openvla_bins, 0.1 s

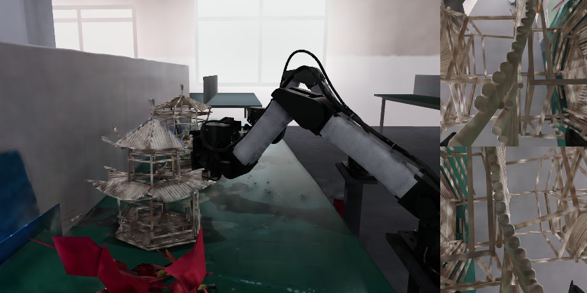R -16 -41 1309, -91 6 -42, 0 -99 -14, 81. L -75 2 1108, -33 -20 92, 5 97 23, 82. Camera 349, 0 -98 -20

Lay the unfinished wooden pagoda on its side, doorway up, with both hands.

128 128 128 128 128 128 228 127 128 129 128 128 128 227
